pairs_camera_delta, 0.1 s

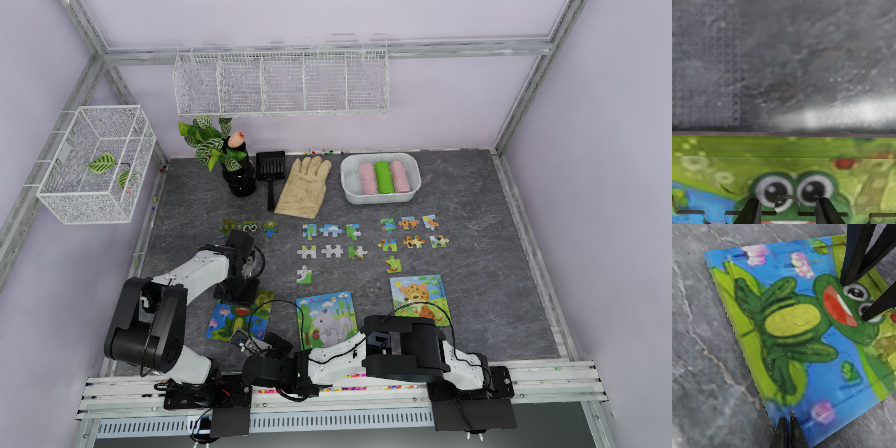R -198 300 937, -58 -15 80, 55 -80 25, 0. L -247 207 999, 0 54 84, 99 12 -7, 30. Camera 970, 0 -53 -85

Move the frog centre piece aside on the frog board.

R: position x=+1 y=+2 z=+3 rotation rx=-0.1 ry=+0.6 rz=-0.5 | L: position x=-1 y=+3 z=+3 rotation rx=-0.2 ry=+0.1 rz=+0.5 grip=-2
